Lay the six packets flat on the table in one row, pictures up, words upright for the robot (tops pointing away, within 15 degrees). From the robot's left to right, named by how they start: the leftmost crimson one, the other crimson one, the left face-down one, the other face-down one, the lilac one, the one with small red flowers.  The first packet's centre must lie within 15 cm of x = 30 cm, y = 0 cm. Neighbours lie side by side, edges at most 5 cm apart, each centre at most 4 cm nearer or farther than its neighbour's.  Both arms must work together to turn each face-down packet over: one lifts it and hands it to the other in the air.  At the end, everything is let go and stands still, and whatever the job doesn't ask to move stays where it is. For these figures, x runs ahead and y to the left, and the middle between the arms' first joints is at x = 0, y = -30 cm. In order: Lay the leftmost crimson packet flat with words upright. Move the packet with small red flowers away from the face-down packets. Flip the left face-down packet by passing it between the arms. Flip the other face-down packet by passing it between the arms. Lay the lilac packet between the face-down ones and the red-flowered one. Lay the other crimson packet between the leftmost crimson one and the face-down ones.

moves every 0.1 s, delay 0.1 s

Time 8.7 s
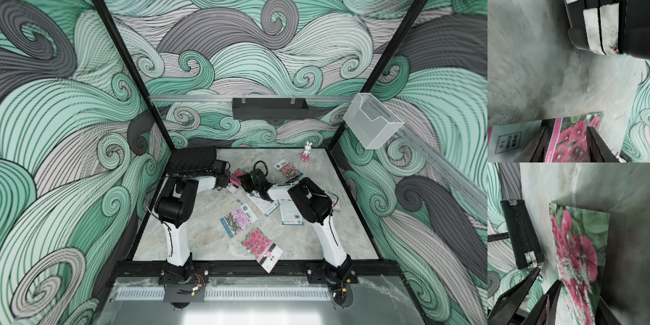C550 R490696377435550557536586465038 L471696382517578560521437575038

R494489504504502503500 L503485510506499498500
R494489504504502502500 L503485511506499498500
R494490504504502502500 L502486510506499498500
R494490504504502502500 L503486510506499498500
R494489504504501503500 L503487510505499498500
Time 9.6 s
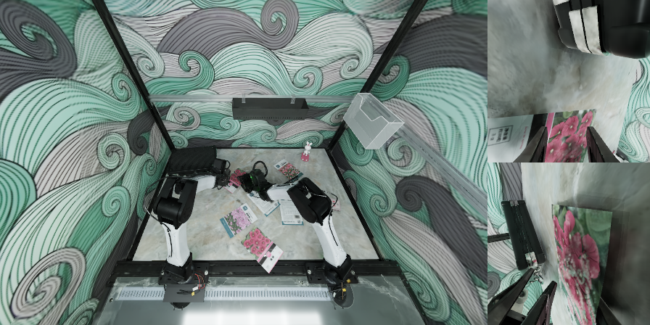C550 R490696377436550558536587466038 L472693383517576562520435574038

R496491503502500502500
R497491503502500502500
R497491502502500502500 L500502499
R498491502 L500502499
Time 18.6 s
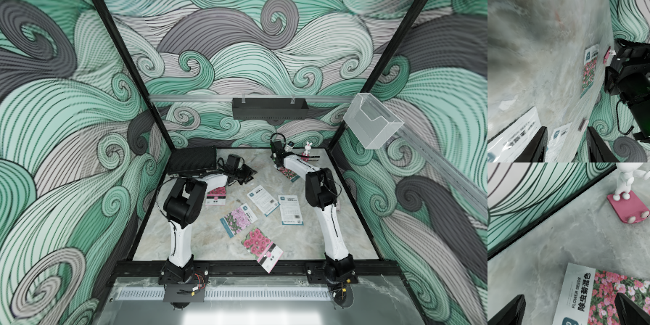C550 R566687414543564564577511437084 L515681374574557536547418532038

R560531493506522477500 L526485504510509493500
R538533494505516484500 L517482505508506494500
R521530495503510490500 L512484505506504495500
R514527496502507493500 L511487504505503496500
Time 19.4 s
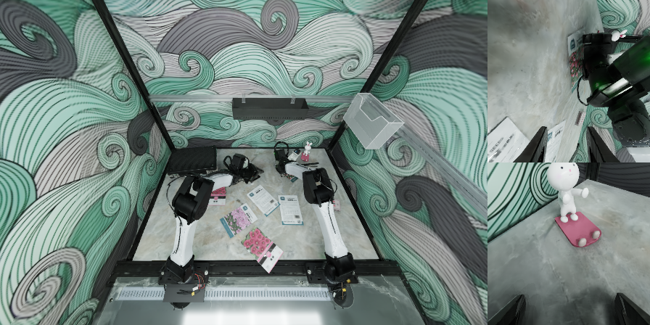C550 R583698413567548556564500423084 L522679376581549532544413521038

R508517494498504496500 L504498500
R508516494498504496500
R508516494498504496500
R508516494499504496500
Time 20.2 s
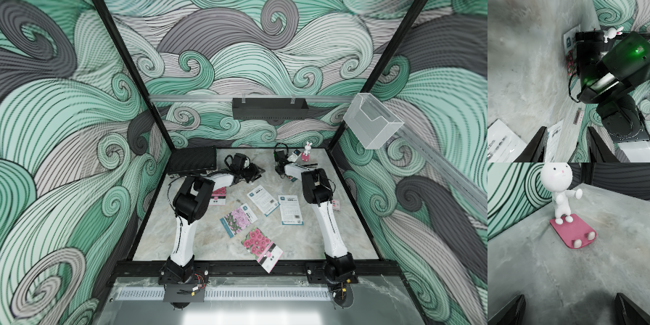C550 R585699413571544555561500421084 L524678376582548532544412519038

R501512496496499500500
R500511496496499501500
R500511496496499501500
R500511496496499501500
R500510497497499501500
R500510497497499501500
R500510497497499501500
R501509497497499500500
R500509497497499500500
R500509497497499500500
R501509497497499500500
R501509497497499500500
R500509497497499500500
R500509497497499501500
R500509497497499501500
R497508495497499501500 L503503502
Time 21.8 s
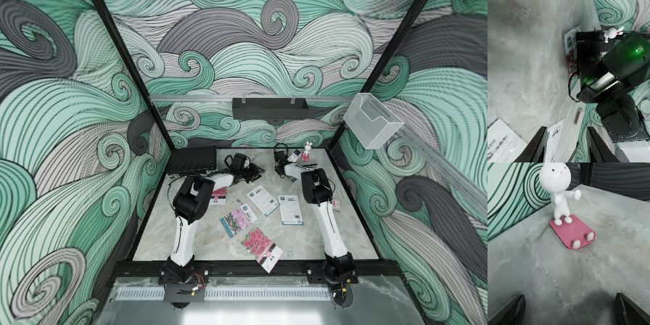C550 R585699413572543555561500421084 L524678376582548532544412520038

R494507493497499501500 L505505504
R486506489494494504500 L512511507
R478504486491489508500 L517514508
R470505482483481514500 L522517509
R460505483477472519500 L523518510
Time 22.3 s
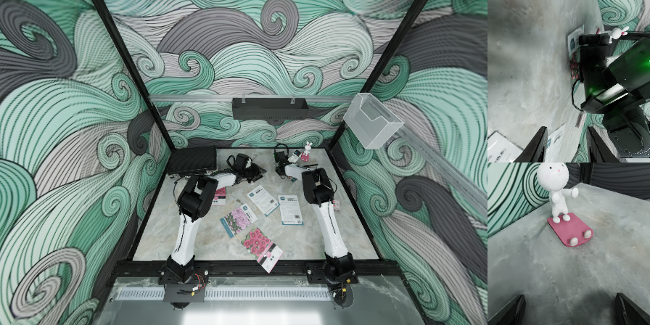C550 R585699411569546556563500422084 L528682378582549531545413520038

R453505481472466522500 L520514511
R449505478469461522500 L517511511501498498500
R449504474471459517500 L511504508502498498500
R449503469474458513500 L507500507502498498500
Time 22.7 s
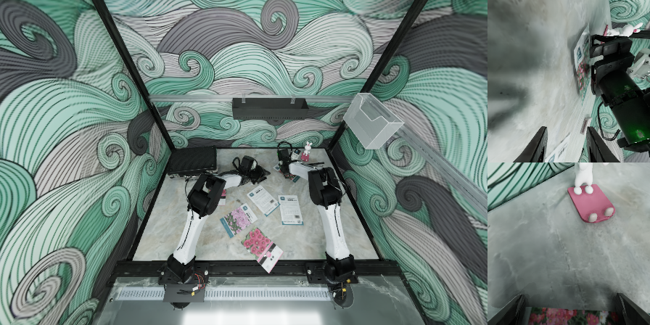C550 R577699408546567558579500438084 L534689379582550530546413520038

R453494468481462508500 L504496505501498498500
R458485469486467505500 L503495504501498498500
R469474475491478508500 L502496503501498498500
R478462483495487511500 L502497502
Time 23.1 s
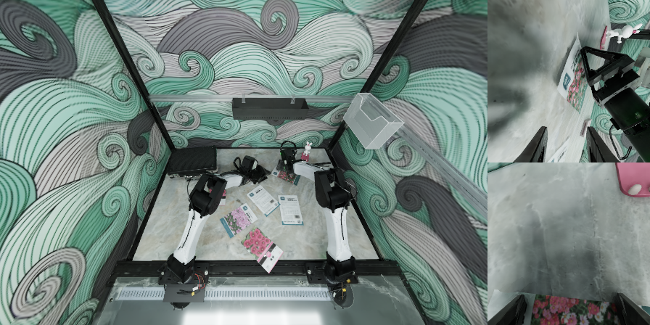C550 R569699401523580556592501462084 L535689380582549530545413519038

R487458491499499522500 L502498502
R496454499503510532500 L501498501
R503452504506518541500
R507451507507524545500
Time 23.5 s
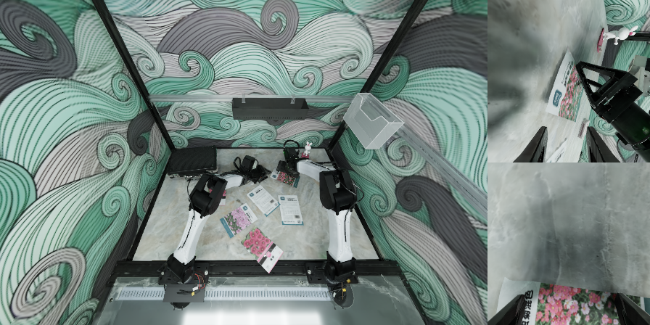C550 R567697396506587549591515462084 L535688381582548532544412519038

R507450506506525547500 L499502499
R506448507505526548500 L499502499
R503451508505522542500 L499503498
R501454508506519537500 L499503498
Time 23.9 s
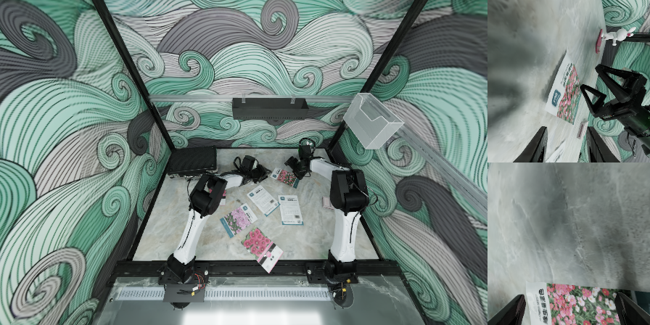C550 R572694395481586547563547439084 L535687381582547532543412519038

R496459509508512525500 L499503498
R494463510509507516500 L499502499
R492464511510503508500
R491464510510501505500
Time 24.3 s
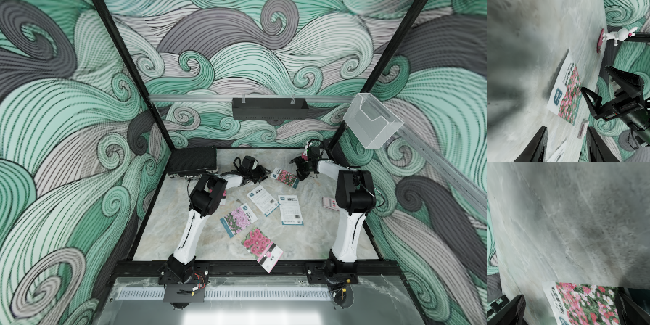C550 R575693394469582549539558429084 L535688381582547532543412519038

R492464510511500503500
R493465510511499501500
R493465511511499501500
R494465511510499500500
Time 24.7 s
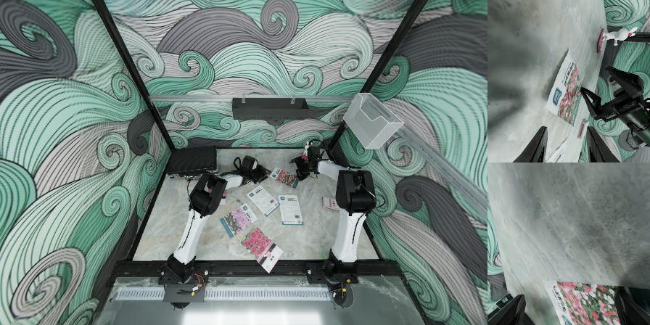C550 R574693394467581549536559428084 L535688381582547532543412519038

R494465511510499500500
R496467511510499499500
R500471511509500499500
R503481510507500499500
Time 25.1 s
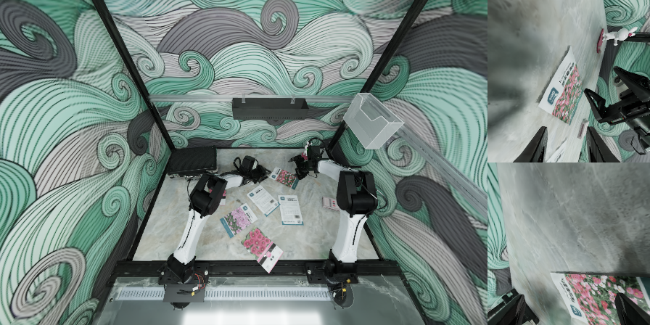C550 R572688395466578552536562430084 L535688381582547532543412519038

R503492508504500499500
R503498506
R503499505
R503499504
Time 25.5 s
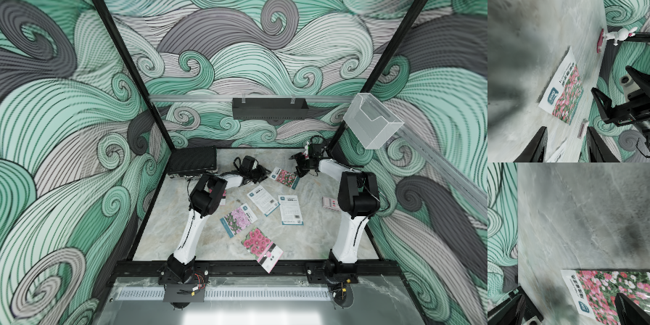C550 R572685396466576555536565433084 L535688381582547532543412519038

R502501503
R501503501
R501504500
R501504500
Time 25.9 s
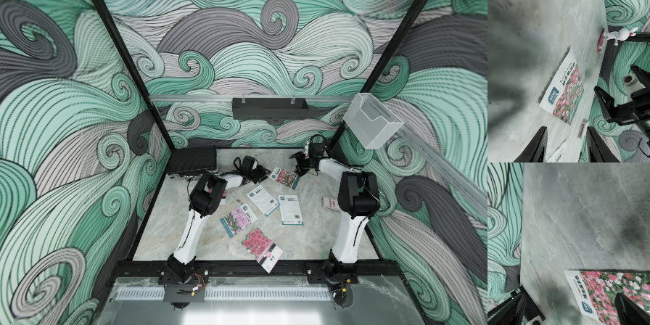C550 R572683397466575556537566434084 L535688381582548532544412519038

R501505500
R500504500
R500505499
R500505499
R500505499
R500505499499500500460
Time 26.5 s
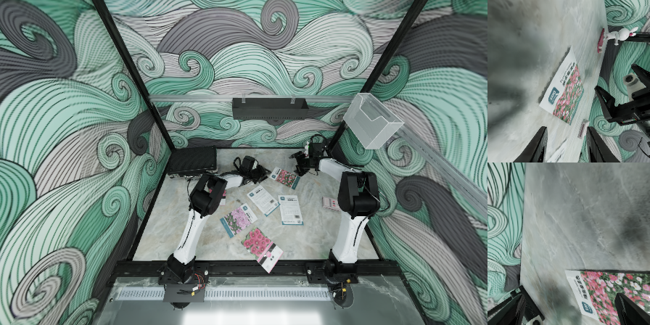C550 R572683397466575556537566435084 L535688381582548532544412519038

R500504499499500500460 L501500500
R502506496500500500472 L502503499500505500500
R503509494500500500494 L504505500500509500500
R505517489 L507511500500512500500
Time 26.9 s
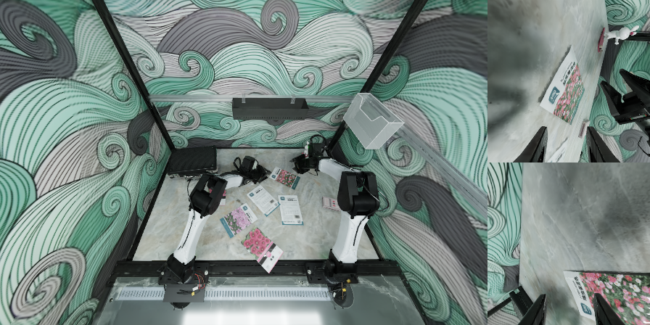C550 R572684397466575556537566434041 L535689381582548530544412518038

R507524484 L511515499500514499500
R508527485 L507517499499511500500
R506525488 L505518499499507500500
R504520494501501500500 L502512499499504500500
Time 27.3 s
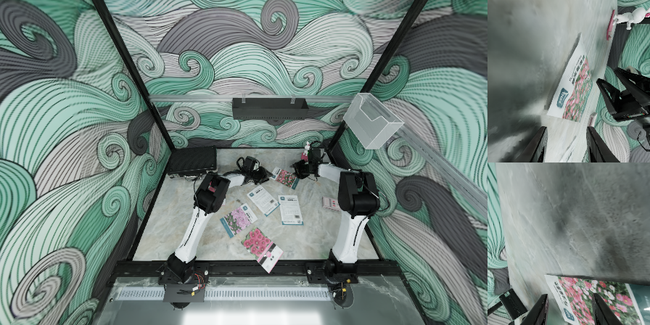C550 R574693393466577554537564433039 L538695380585549521547413514038

R502519496 L501508500
R502516496499500500500 L501508500
R502514494 L500508500
R502512492497501500500 L500508500
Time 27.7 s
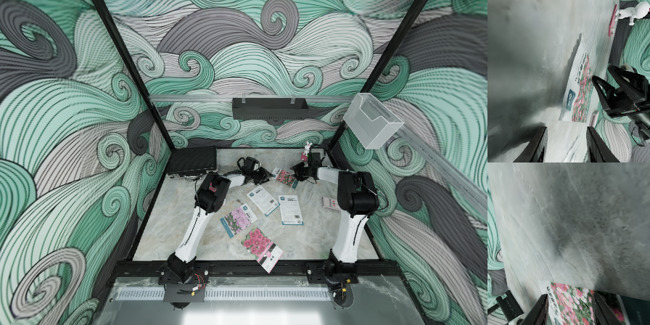C550 R574696393467576556538565434039 L539695380586548519547412512038

R502512491497501500500 L500508500
R502512491496501500500 L500508500
R502512490496501500500 L500508500
R502512490495501500500 L499508500
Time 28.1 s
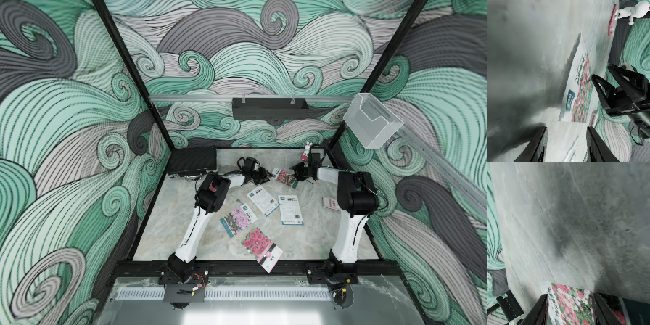C550 R574696393466575557538566435039 L539695380586548519546412512038

R502512490496500500500 L498508499
R502512490495500501500 L498508499497499502500
R501511490495501500500 L498507499497499502500
R501511490495501500500 L498507499497499502500
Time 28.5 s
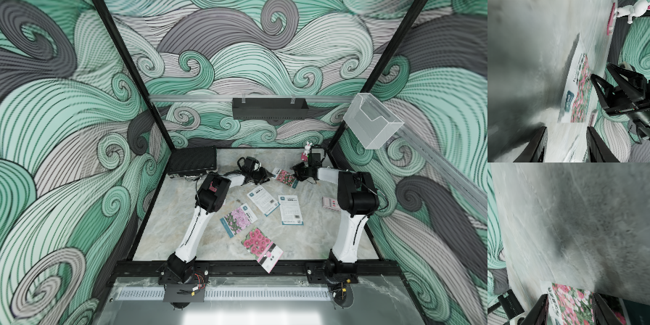C550 R574696393466574557537567436039 L539695380586547518545412511038

R501511490495501500500 L497507498498499502500
R501511491495501500500 L497507498498499502500
R501511491494501499500 L498507498498499502500
R501511491494501499500 L498507498498499502500
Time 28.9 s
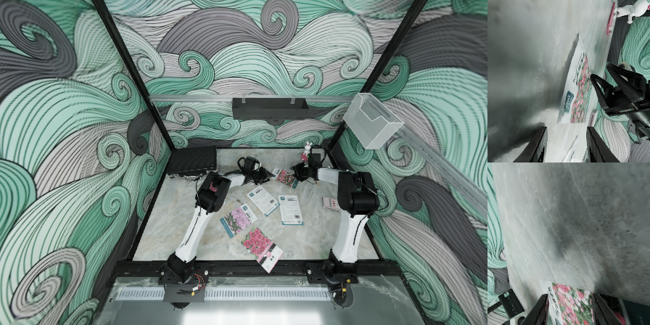C550 R574696393465574558537567436039 L539695380587547518545412511038

R501510491494501499500 L498506498498499502500
R501510491495501499500 L498506498
R501510491495501499500 L498506498
R501510491495501499500 L498506498
R501511491494501499500 L498506499
R501511491494501499500 L498506499
R501511491494501499500 L498505499
R501511491494501499500 L498505499
R501510491495501499500 L498505499
R501510491495501499500 L498505499
R501511491494501499500 L498505499
R501511491494501499500 L500504500
R501511491494501499500 L502503501
R501510491494501499500 L508502503499499500500
R501510491495501499500 L512500505
R501510492495501499500 L519499508501499500500
R501510492495501499500 L525497507
R501511491494501499500 L528495505
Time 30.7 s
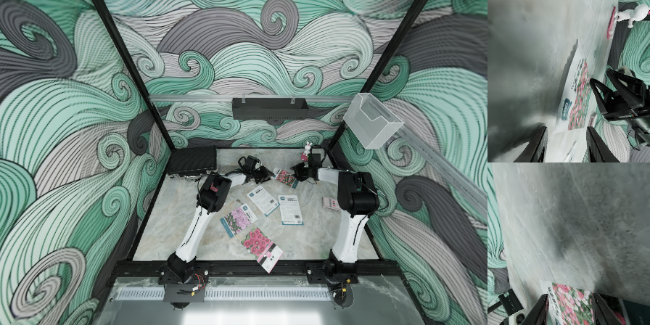C550 R574696393465574558537567436039 L541695383586548520546412513037

R501511491494501499500 L530494503
R501511491494501499500 L529491501
R501510491494501499500 L529489499500502497500
R500505493496500500500 L527489496500503497500
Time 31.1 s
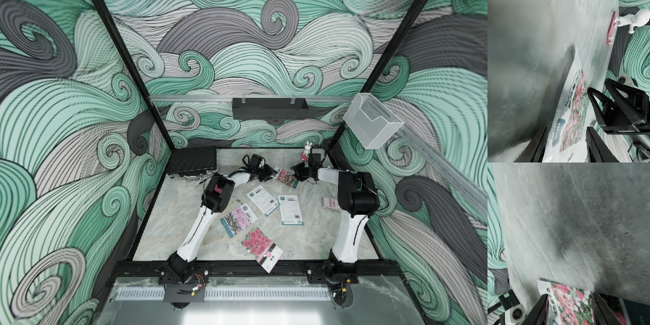C550 R574696393466574558537567436039 L547695386584550521548413514037

R500500495497500500500 L527488494501504496500
R499493497498500500500 L521487494501504496500
R498487500500500500500 L516487494501504496500
R499484500 L514487494501504496500
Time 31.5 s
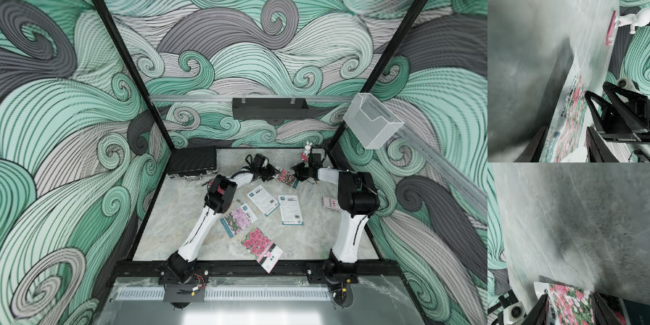C550 R574696393466574558537567436039 L550695386584550522548414514037

R499483501501500501500 L514487494501504495500
R499483502 L514487494501504495500
R499483502 L514487494501504495500
R499482502 L513488494502504496500
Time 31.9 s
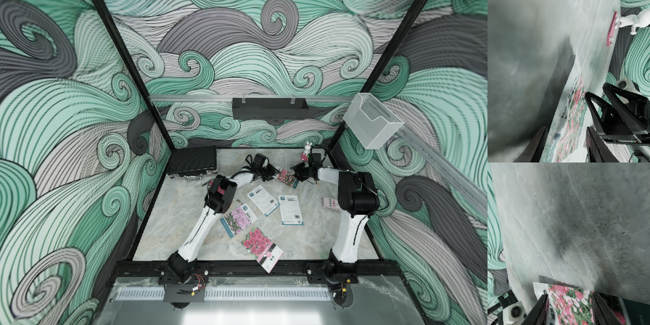C550 R574696393466575557537567435039 L551695386583551522548414515037

R499483502 L511488495502504496500
R498483502 L508488497502503496500
R498483502 L504489500502503496500
R498483504 L502489502502502497500
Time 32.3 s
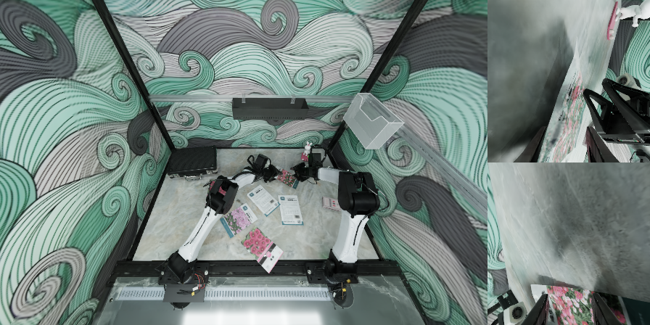C550 R574696392466575556537566434039 L554695384584550520548413515037

R499484505503500500500 L500489503502501497500
R499484508505500500500 L500489504502500498500
R499484510506500500500 L499489505503500498500
R500485511506500500500 L499490505503500498500
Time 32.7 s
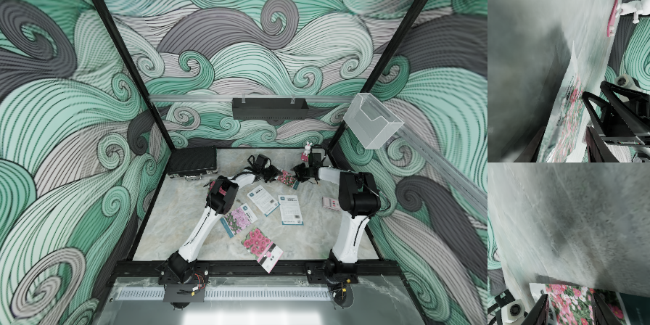C550 R574696390466577553537563432039 L554695384585549518547413514037

R500486511506500500500 L499490505503500498500
R500488510506500500500 L499490505503500498500
R500491507505500500500 L500490505503499498500
R500494505503500500500 L501490504503500499500
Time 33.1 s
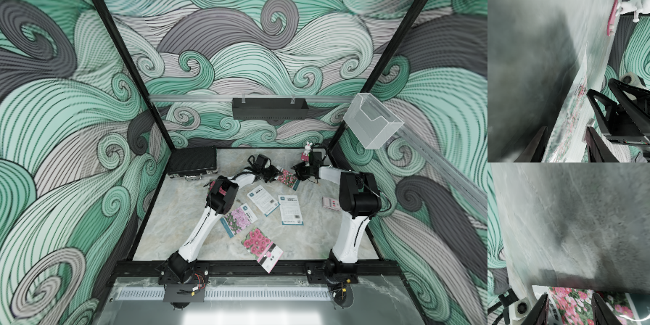C550 R574694392466576555537565433039 L554695383585549517547413515037

R500498503 L501491504503500499500
L501491504503500499500
L501491503
L501492502
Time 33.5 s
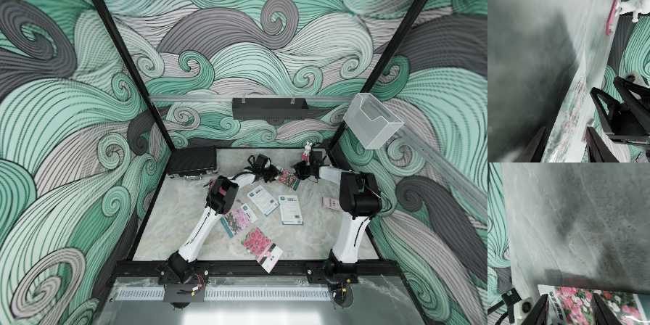C550 R575692393466574558537567435039 L554695383585549518547413514037

L501493502
L501493502
L501494502
R500502500 L500495502
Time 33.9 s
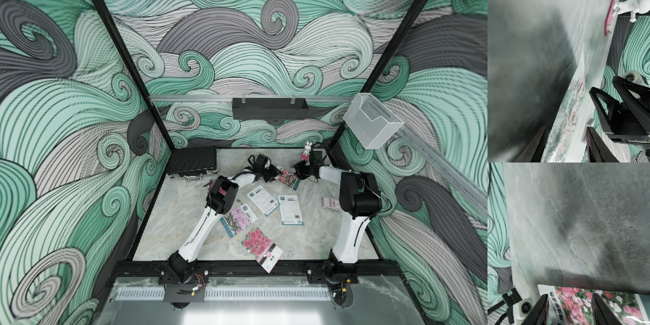C550 R575692393466574558537567436039 L554694384586548518547413513037

R500502499 L500496501
R500502499 L500497500
R500503499 L500497500
R500503499 L500497501
R500503499 L500498500
R500503499 L500497500
R500503499 L500498500
R500503499 L499498501
R500503499 L500498501
R500503499 L500498500
R500502499 L500498500
R500496499499500500534 L500496501500499500463
R500490498499500500534 L500494501500499500462
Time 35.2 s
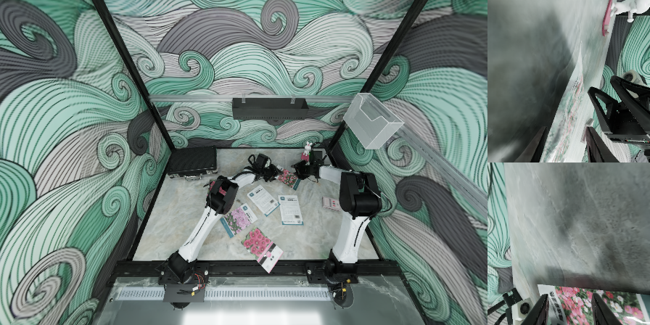C550 R575692393466574558537567436046 L555694384586548518547412512027

R499475494500498498519 L500488500500499499483
R496461490500497496500 L499484500
R483447480504490489500 L497472499499499495500
R469436473509483483500 L495461498499499492500
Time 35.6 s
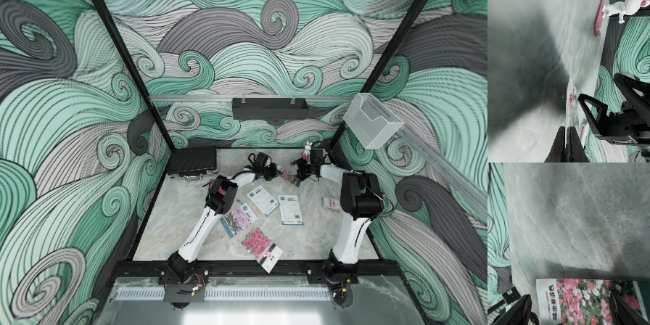C550 R575690392466576556537565434072 L555691384586547519546412511003

R452439461514474475500 L481458492494498490498
R445449453516470470500 L468457488490498489498
R450464443516469466500 L448466479481496492498
R457471441517469464500 L436472472475495495498
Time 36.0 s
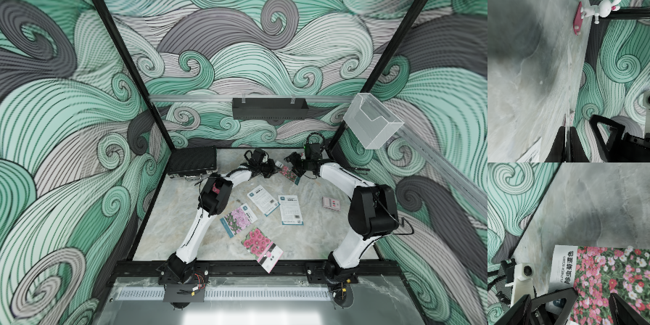C550 R560668384467573561561565455072 L551678382589541520539409513003

R467473440519470463500 L441478464471495497498
R472470440521470463500 L452481460469496498498
R480472441523471463500 L472492465473498499498
R486475443524471463500 L484504471477499500498
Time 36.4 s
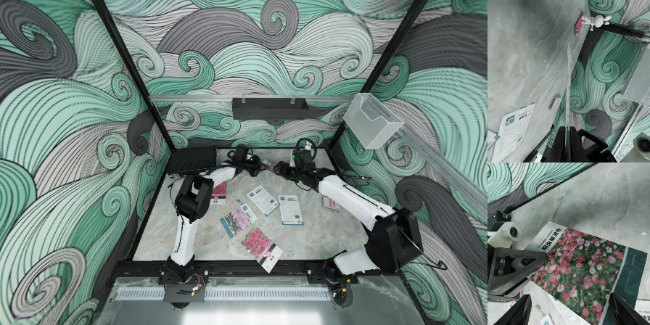C550 R544657365469570564588546491072 L531665376589541521533412534003

R498487454524473462500 L494515479482501501498
R506496465524473461500 L496521484485501501498
R515506480524474460500 L498519488488501501498
R517510490525473460500 L499517489490501501498
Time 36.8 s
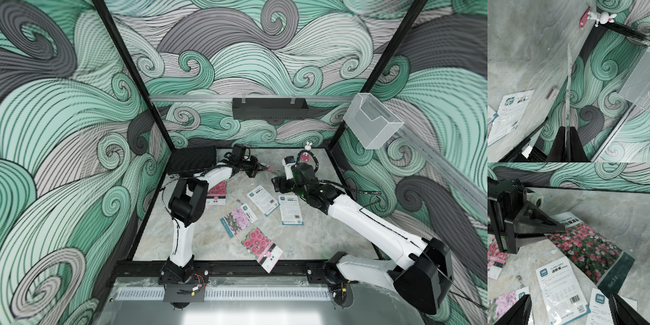C550 R539650347471564571595508531072 L527661371589542517531416545003

R517509496527473461500 L499515490491502501498
R516506497528472461500 L499514491492502501498
R516503498529473461500 L499513492493501501498
R516500498530473461500 L500511494495501501498
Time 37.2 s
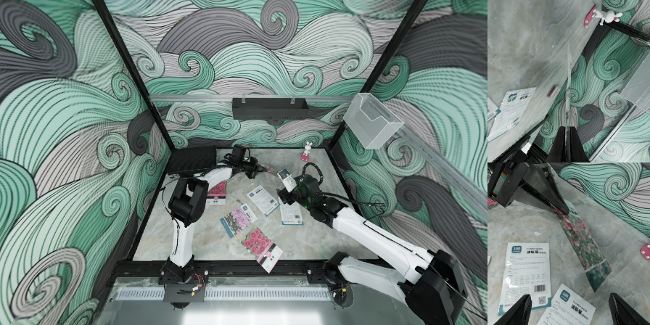C550 R545656343473559576578466553072 L527663370589543515532418548003

R514500498529476462500 L500509497496500500498
R513500497527478464500 L500505500
R509497499522483472500 L500504501
R507495500518488479500 L501503502
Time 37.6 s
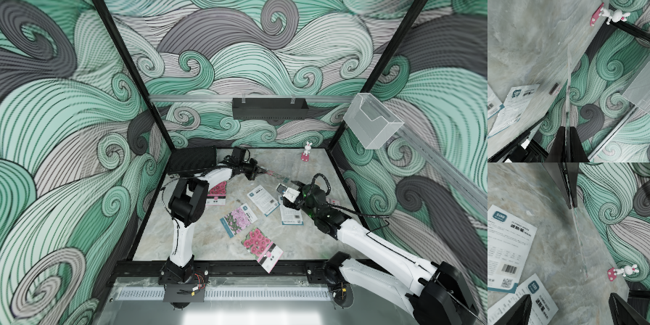C550 R549660341473550582545431557072 L527664368589544513532420551003

R503493501512493488500 L501503502
R501494501508496493500 L501503502
R501496501505498497500 L500503502
R501497500504499498500 L500503502
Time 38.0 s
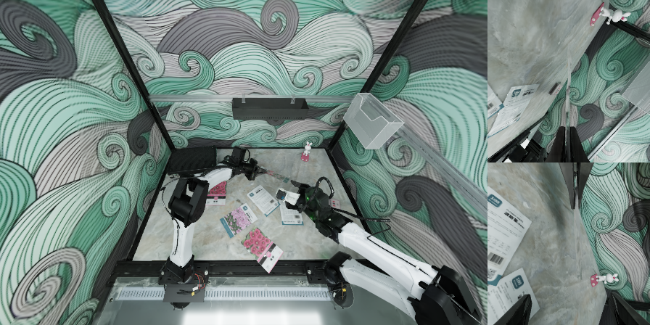C550 R550659341473546585531421553072 L527664368589544513532420551003

R501498500503499499500 L500503501
R502499500 L501502500
hold
hold
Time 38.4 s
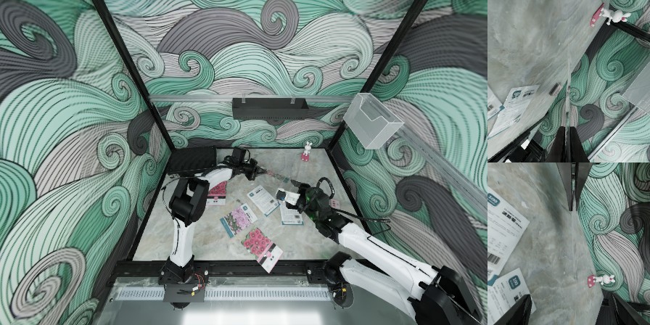C550 R550658341473544585529419551072 L527665369589544513532420551003

hold
hold
hold
hold
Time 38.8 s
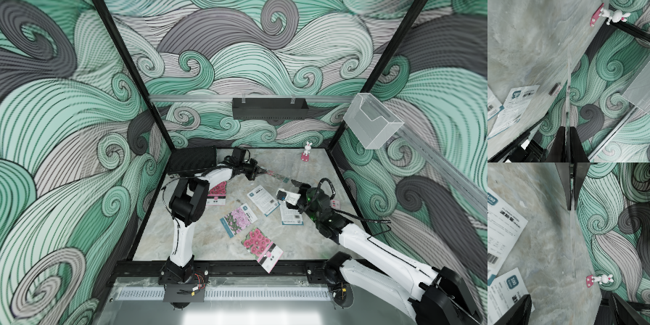C550 R551658341473543586529419550072 L527665369589543513532420551003

hold
R496506512500500500478
R492511525500500500478
R489515533500500500488
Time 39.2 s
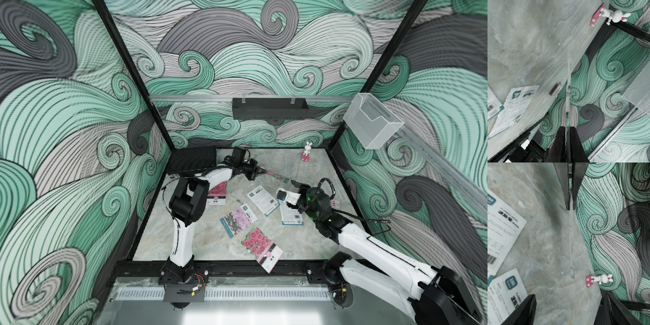C550 R551659343473543586530419550057 L527665369589543513532420551003

R486511536
R486494530505498503500
R487485524506498504500
R490485515505498503500
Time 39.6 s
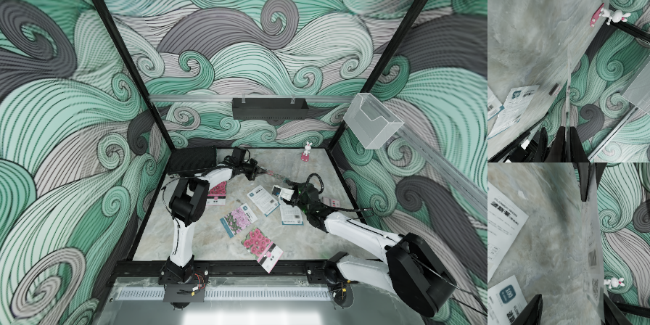C550 R550668350476548584528420554051 L527665369589543513532420551003

R492489510503499502500
R494493507
R495495506
R495495505
